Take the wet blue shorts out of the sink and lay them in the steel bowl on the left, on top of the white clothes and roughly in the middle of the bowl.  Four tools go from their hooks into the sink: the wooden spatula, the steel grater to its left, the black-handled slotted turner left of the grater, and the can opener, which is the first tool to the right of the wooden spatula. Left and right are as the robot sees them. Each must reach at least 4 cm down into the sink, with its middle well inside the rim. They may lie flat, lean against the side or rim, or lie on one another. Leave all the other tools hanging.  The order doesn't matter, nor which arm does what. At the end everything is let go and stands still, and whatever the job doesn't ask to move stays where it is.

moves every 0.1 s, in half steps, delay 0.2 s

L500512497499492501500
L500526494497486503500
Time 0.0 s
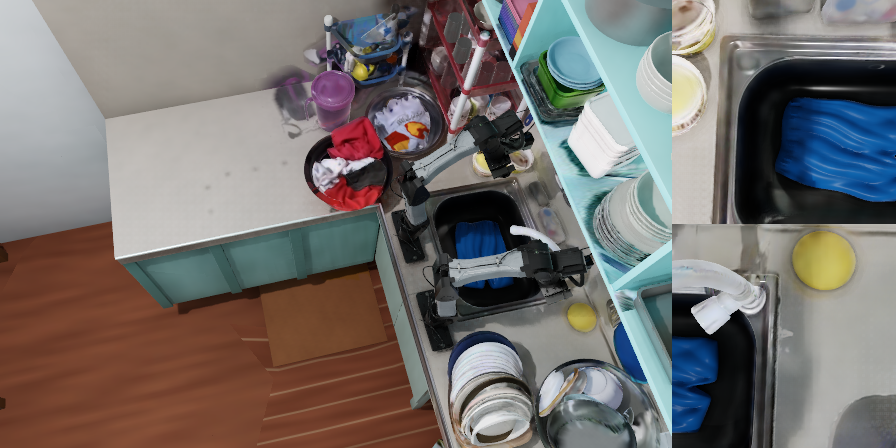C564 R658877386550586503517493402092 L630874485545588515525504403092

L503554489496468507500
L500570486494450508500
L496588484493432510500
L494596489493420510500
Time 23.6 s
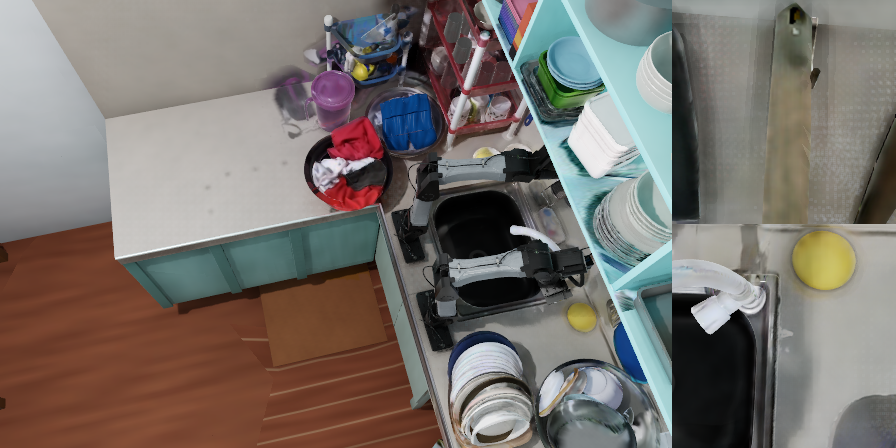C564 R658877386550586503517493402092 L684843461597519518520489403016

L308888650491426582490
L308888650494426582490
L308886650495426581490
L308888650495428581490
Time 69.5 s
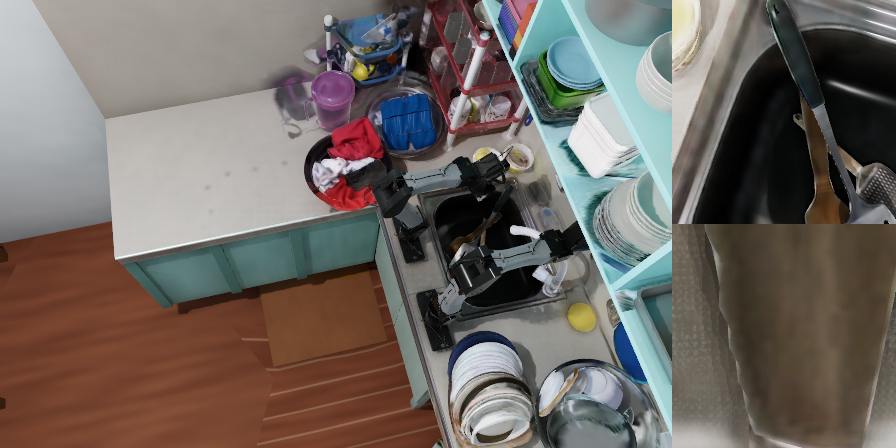C564 R712871418597522511511501401024 L625915485543585530552504415039

R501492501499498499477
R501492501500500497477
R501492501
R500492500
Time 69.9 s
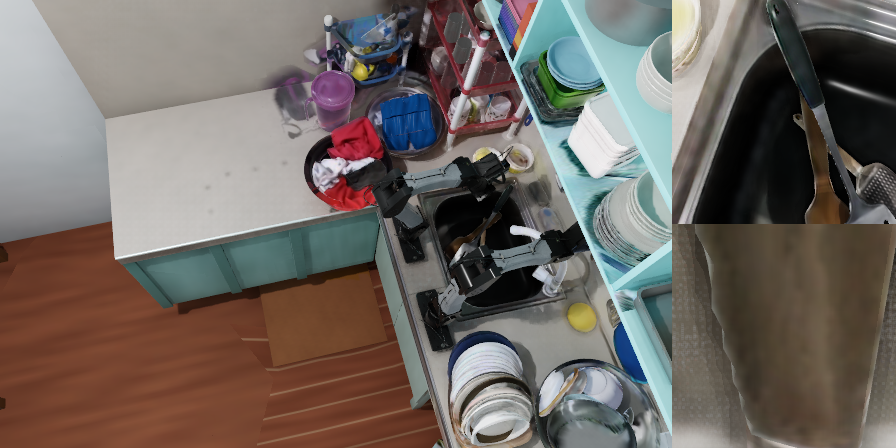C564 R712871418597522511511501401024 L625915485543585530552504415039

R500492500
R500492500
R500492500
R500494500
R500494500
R500494500
R501494499
R501494499
R500494500
R501494501
R500494500
R497492500
R496488501
R494478500
R494468497
R494458497
R492458497
R487466496501500496490
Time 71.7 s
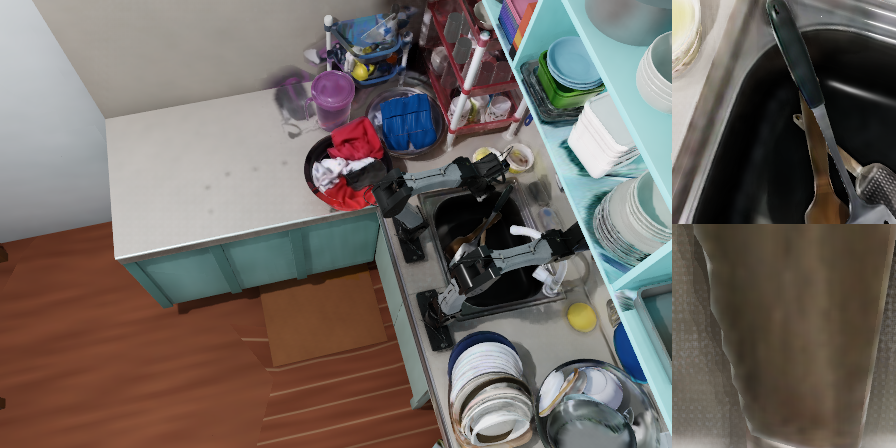C564 R713868418597522511511500401024 L625915485543585530552504415039

R483476494501500496490
R473480493503500494490
R466476491504500493490
R455478488504500493490
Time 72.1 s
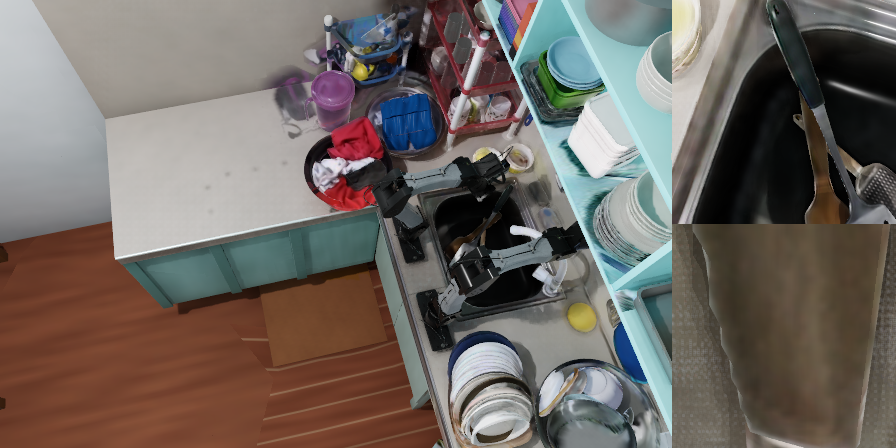C564 R712865418597520511511499401024 L625915485543585530552504415039

R448488487
R458504491
R470516495
R479524498501500507490
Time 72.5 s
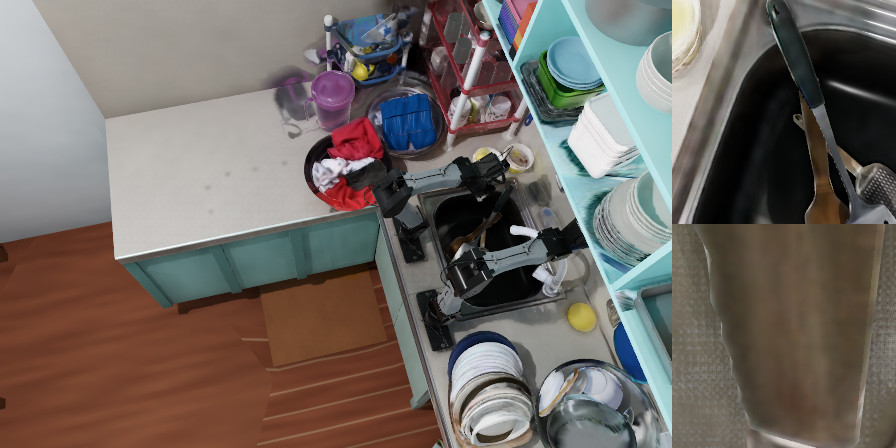C564 R708858416598513511512500401024 L625915485543585530552504415039

R482526498501500507490
R482522498501500507490
R482522498501500507490
R484516498
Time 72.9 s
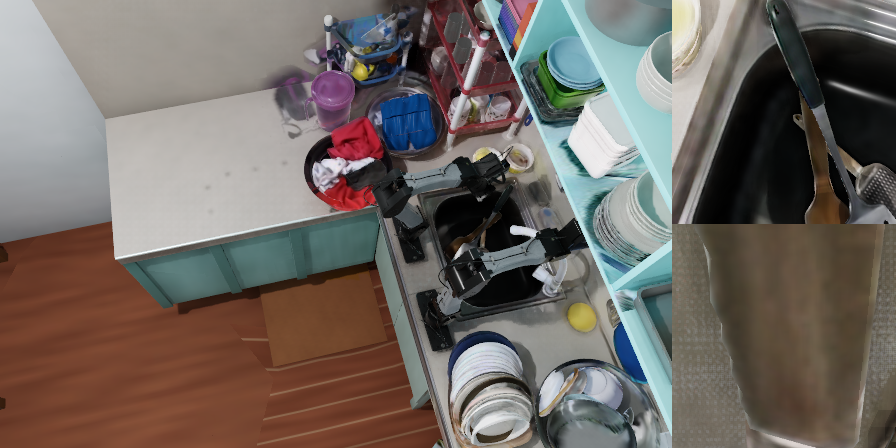C564 R707859416598514511512500401024 L625915485543585530552504415039

R489508500
R493504501
R497504500
R499506499
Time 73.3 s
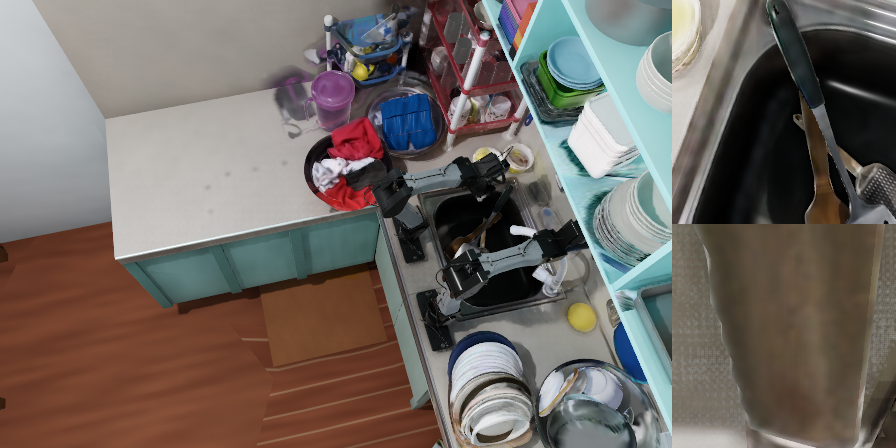C564 R706860416598515512512500401024 L625915485543585530552504415039

R500504497
hold
hold
hold
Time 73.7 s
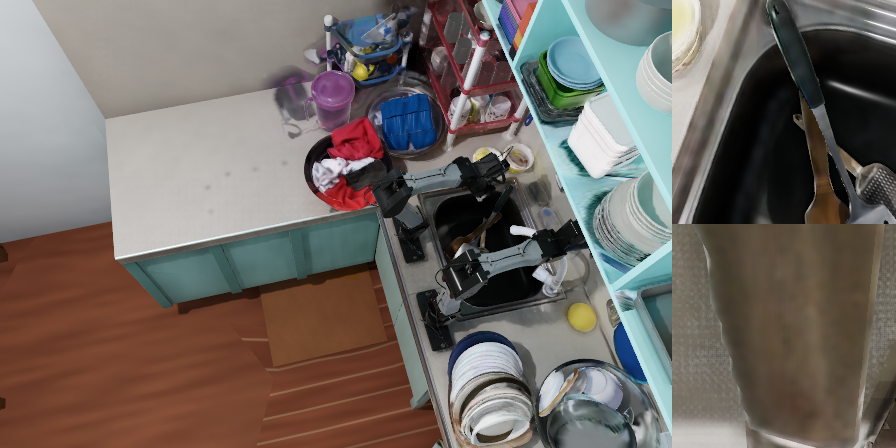C564 R705861416598516512512501401024 L625915485543585530552504415039

R487498484
R473498473
R468496436500504503490
R471494405500504506490
R470502384498508513490
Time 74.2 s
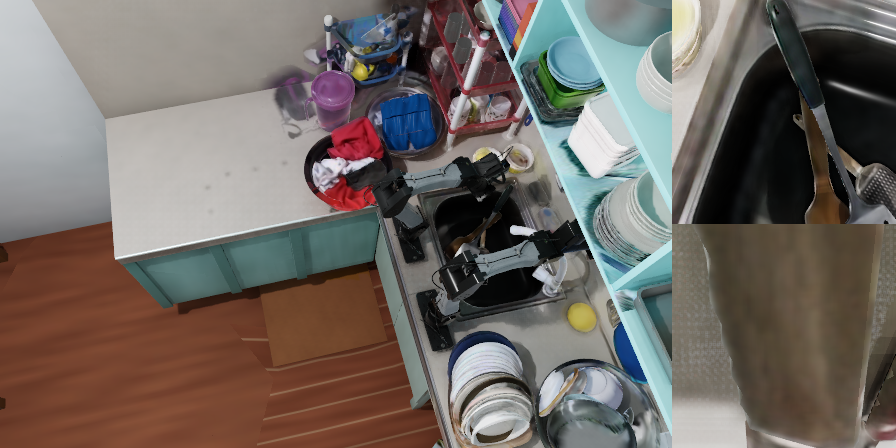C564 R701861413598518511511501401024 L625915485543585530552504415039

R464514387497508520490
R441540417498512527490
R420556441498518530490
R401574459500524534490
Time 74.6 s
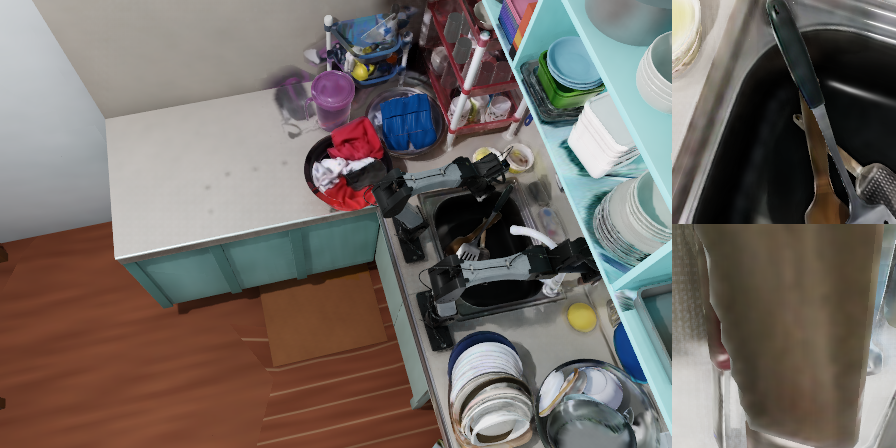C564 R694864391595530499499501400024 L625915485543585530552504415039

R397580464500532534490
R403592472504536535490
R408602478508538534490
R417612487512540533490
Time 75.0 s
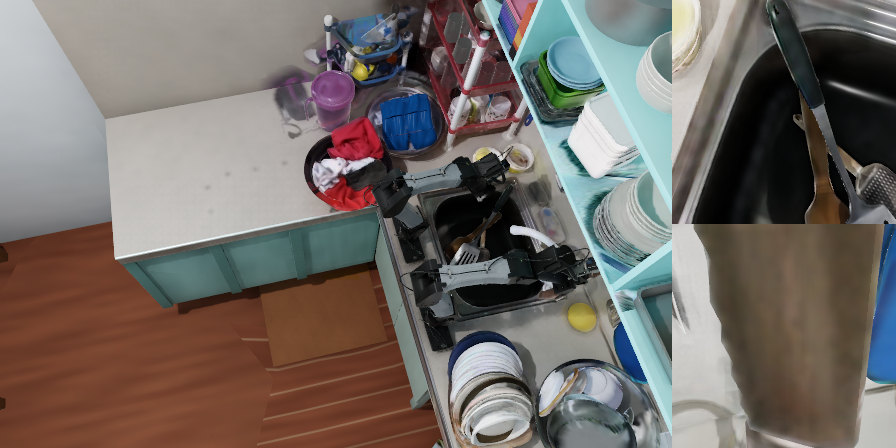C564 R675879386586551489488499401024 L625915485543585530552504415039

R421618494517540531490
R428624504521542530490
R431628509525542529490
R433632518528544529490
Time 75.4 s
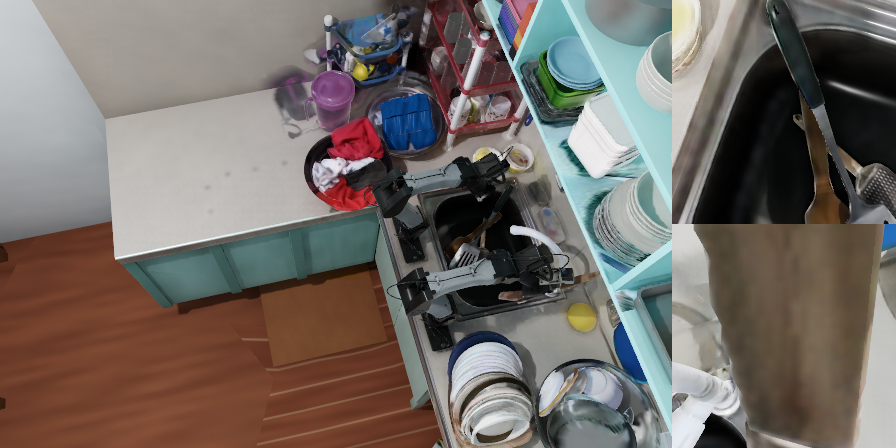C564 R659899386571568480472501404024 L625915485544585530552504415039

R433634521528544529490
R439634526529548527490
R440636528531550526490
R449642536531556526490
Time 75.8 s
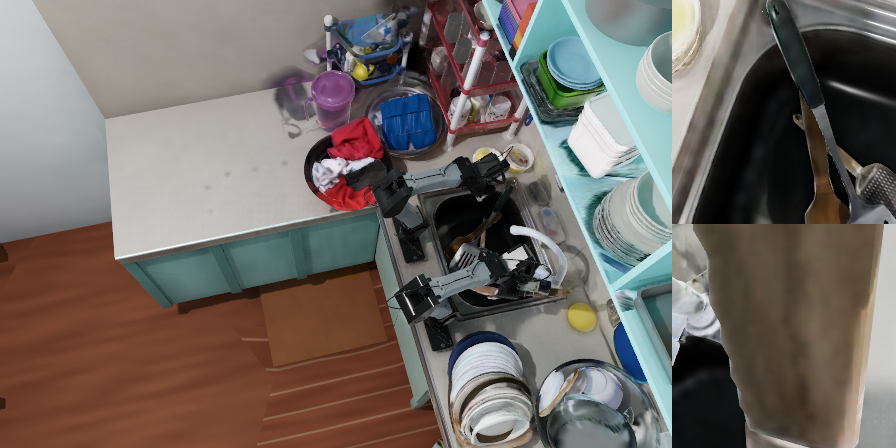C564 R646922390554581479455507411024 L625915485544585530552504415039

R453644543532558524490
R459640546531558523490
R457634545529558524490
R466610534522546520490
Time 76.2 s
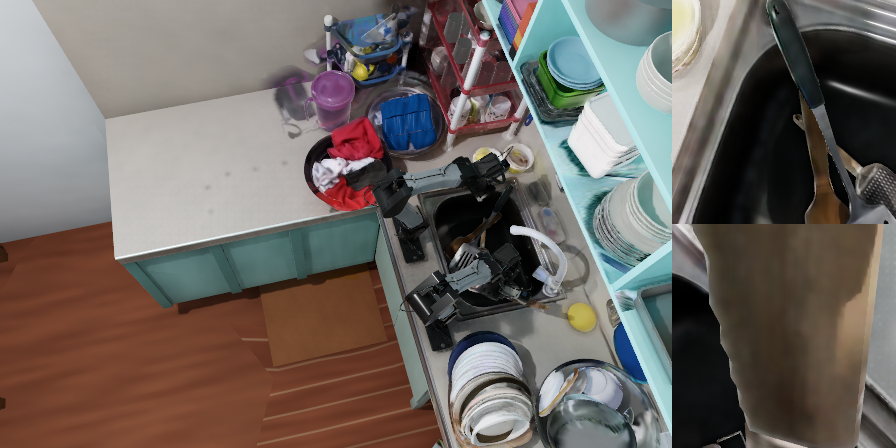C564 R638945397539590480434512426024 L625915485544585530552504415039

R472590522517534517490
R480566514511522511490
R484554510507514510490
R486540506503508509490
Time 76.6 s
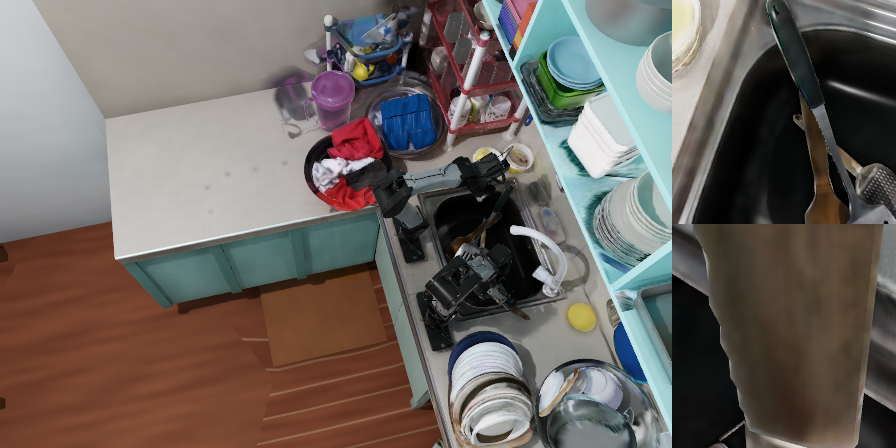C564 R635960402530594484420515441024 L625915485544585530552504415039

R486532503500504508490
R486526497497502508490
R489522494496502507490
R490518493496500507524
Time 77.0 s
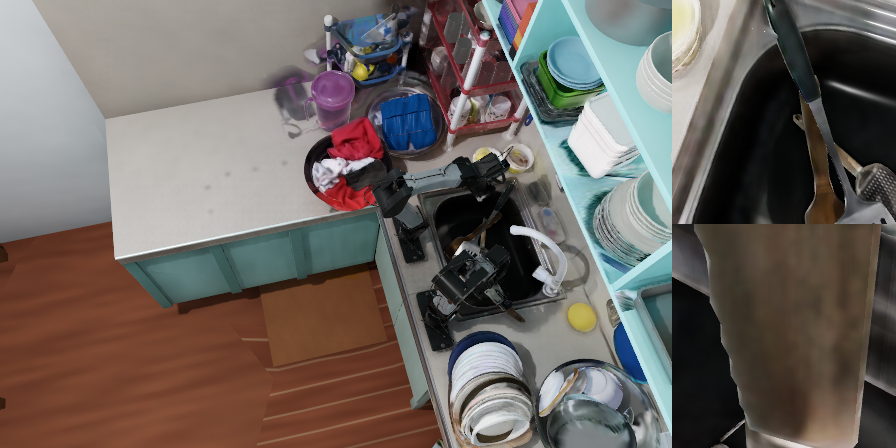C564 R634964403528595486418516445024 L625915485544585530552504415039

R492516494494500506524
R492516494494500506519
R492516494494500506500
R494510494
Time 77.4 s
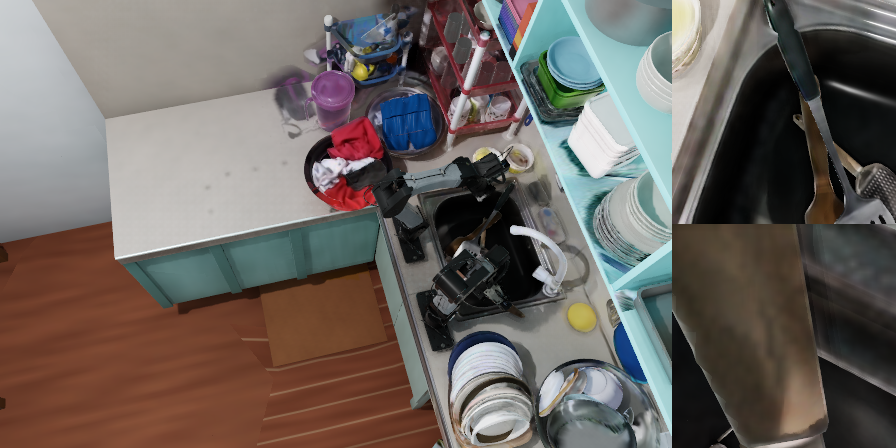C564 R633965403527595485418515445047 L625915485544585530552504415039

R497506497
hold
hold
hold
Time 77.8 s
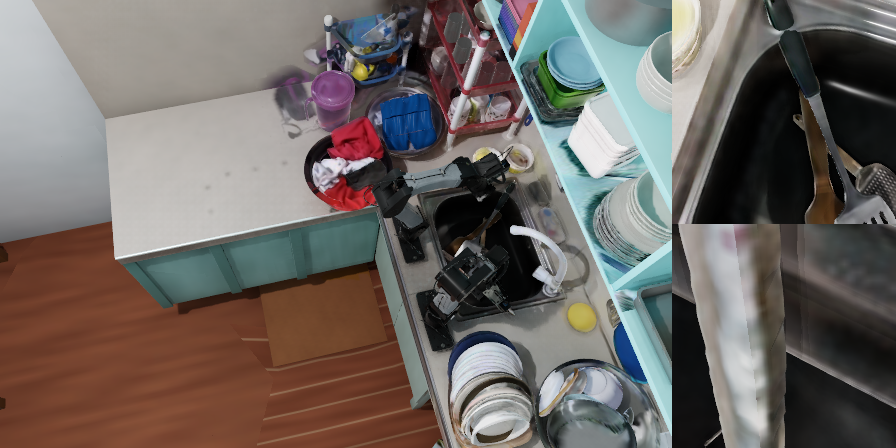C564 R633966403525595484417513445047 L625915485544585530552504415039

hold
R497482494500498500500
R496464493
R496418484501494499500
R502380482504490496500
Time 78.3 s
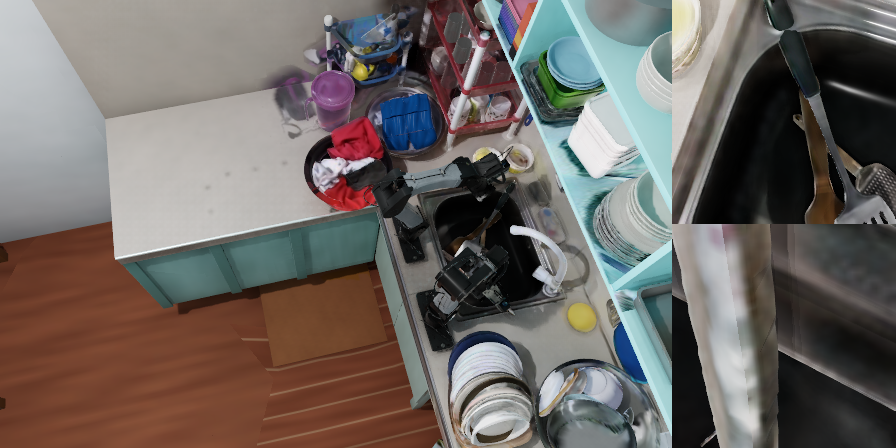C564 R631965401524596483417511445047 L625915485544585530552504415039

R521350482507480493500
R534342481507472493500
R533362479503466497500
R527380482500462497500
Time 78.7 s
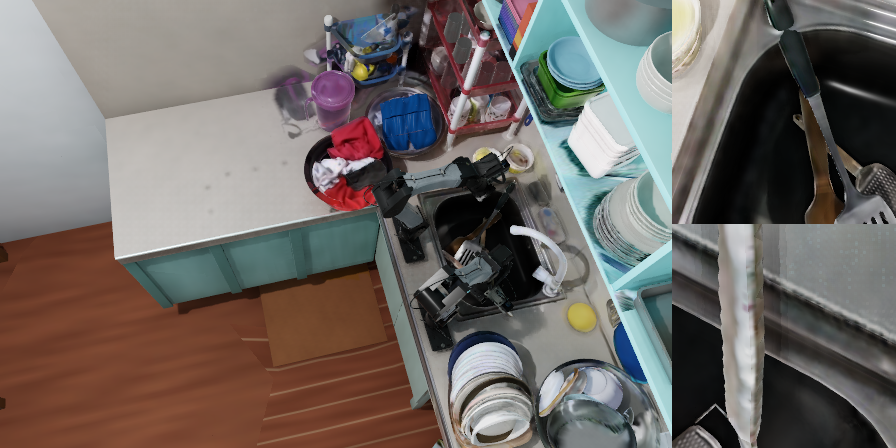C564 R630945395522596481419508442047 L625915485544585530552504415039

R520414489499466499500
R516434496501472499500
R510458502503480497500
R507470504506488497500
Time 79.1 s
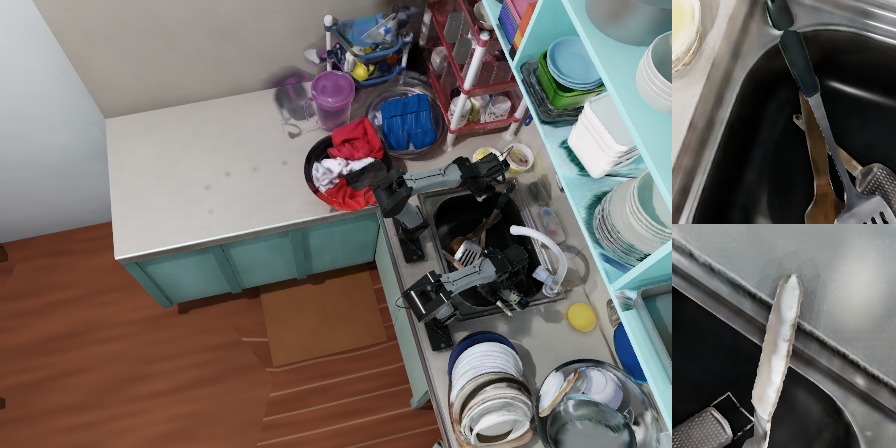C564 R633931391524595482427505431047 L625915485544585530552504415039

R506476506506492497500
R506476506507494496500
R507476507507496496500
R506478506507498496500
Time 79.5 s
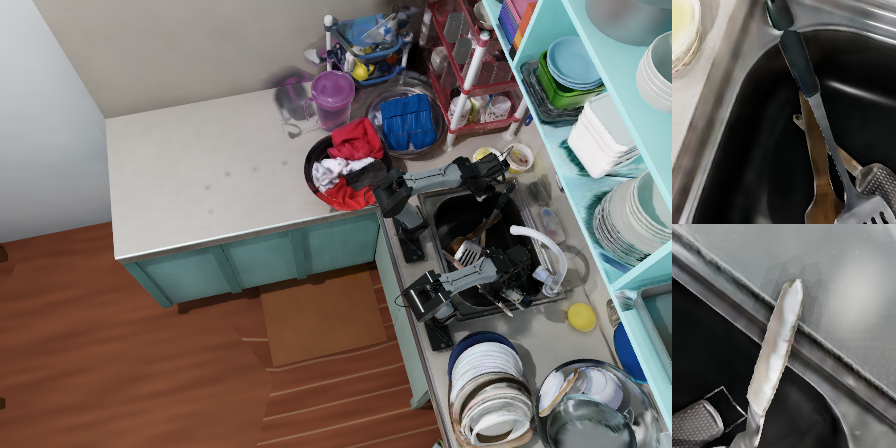C564 R633930391523596482430504428047 L625915485544585530552504415039

R506482506504498496500
R503490503
R501494501
hold
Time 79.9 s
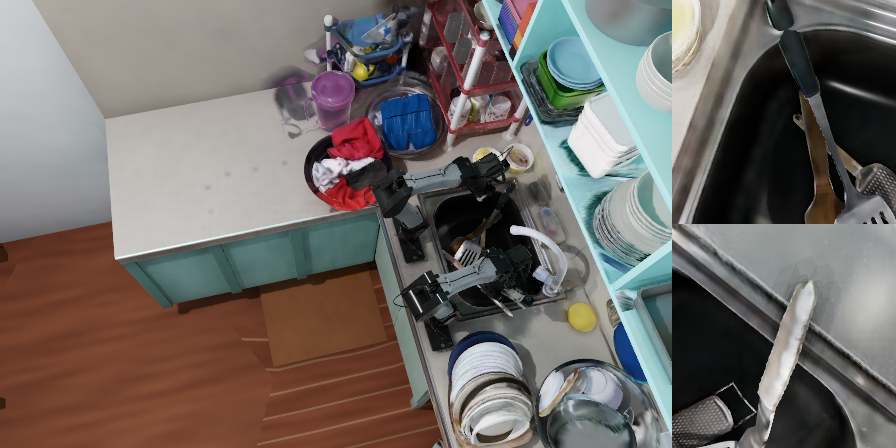C564 R634928391525595485431507428047 L625915485544585530552504415039

hold
hold
hold
hold
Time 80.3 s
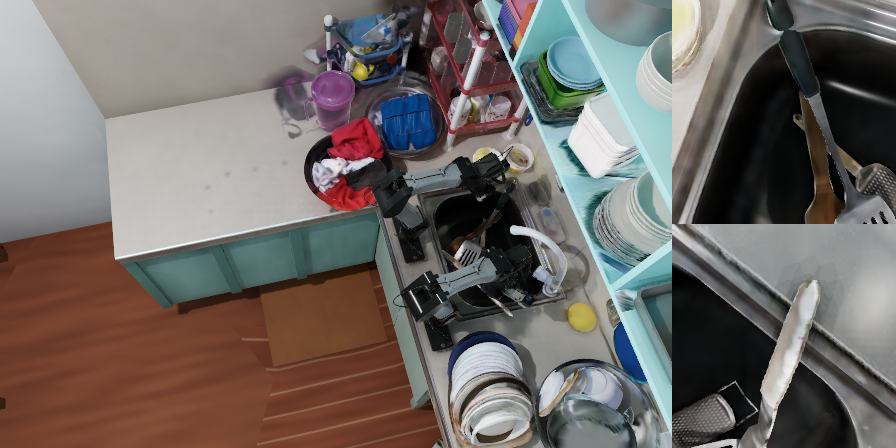C564 R634927391526596485431507428047 L625915485544585530552504415039

hold
hold
hold
hold
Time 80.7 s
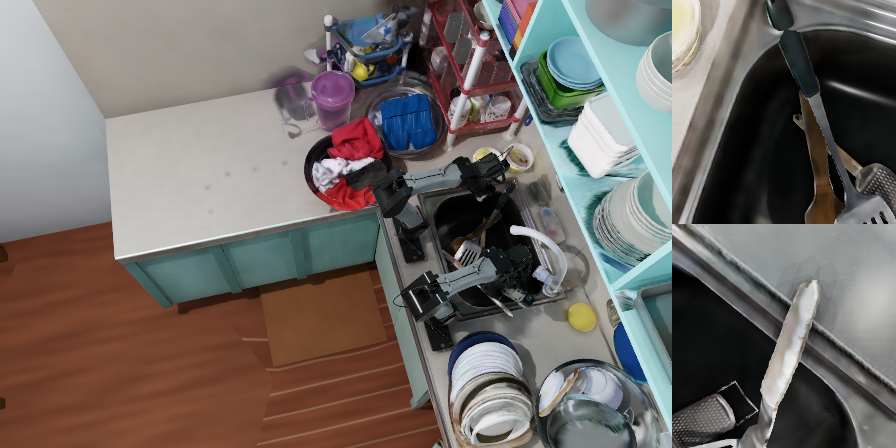C564 R634927391525596485431507428047 L625915485544585530552504415039

hold
hold
hold
hold
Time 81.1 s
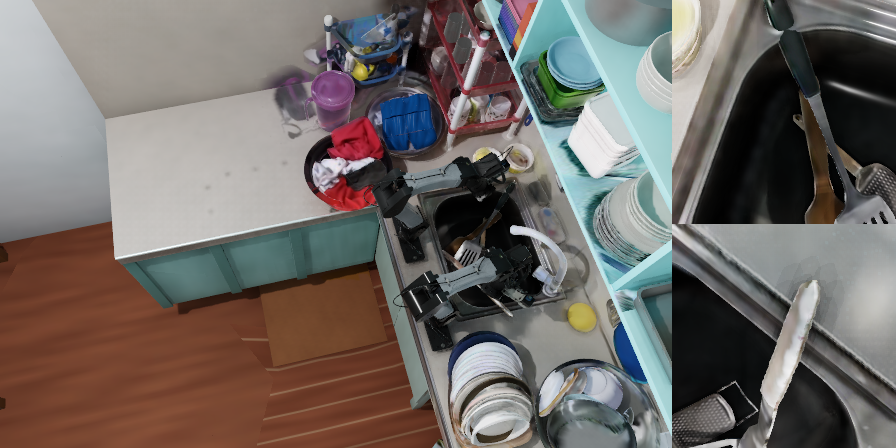C564 R634927391525596485431507428047 L625915485544585530552504415039

hold
hold
hold
hold
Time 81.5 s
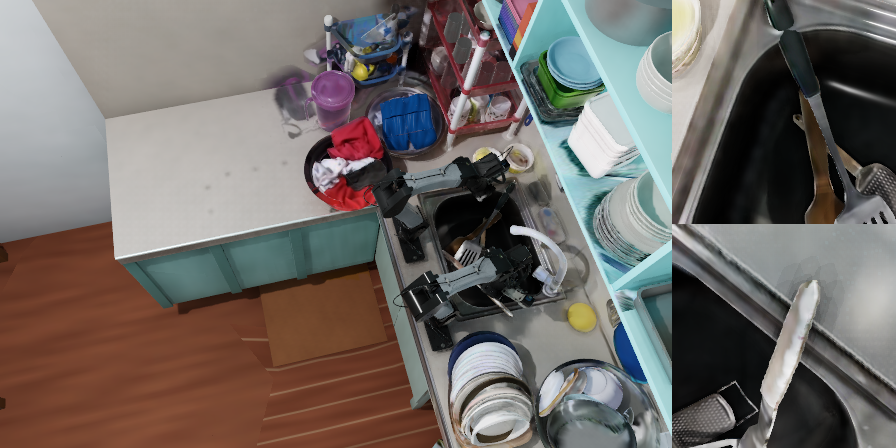C564 R634927391526596485431507428047 L625915485544585530552504415039

done
